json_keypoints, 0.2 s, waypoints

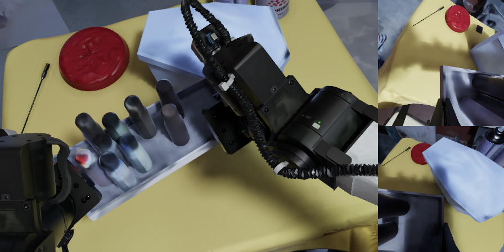R 319 -34 228, 63 25 -73, 38 -92 2, 3. L 247 197 227, 57 1 -82, 40 -87 27, 5. Camera -7 0 860, 43 3 -90, -19 -97 -13
{"right": {"points": [242.5, -64.0, 316.0, 314.1, -23.4, 228.0, 322.9, -44.6, 228.4]}, "left": {"points": [178.1, 196.1, 325.5, 252.0, 186.0, 230.7, 241.8, 208.0, 223.8]}}

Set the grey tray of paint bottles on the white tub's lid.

{"right": {"points": [254.0, -77.9, 335.9, 335.7, -46.7, 253.2, 340.6, -66.1, 253.1]}, "left": {"points": [222.2, 187.1, 353.4, 307.4, 166.2, 270.8, 302.7, 184.4, 263.9]}}
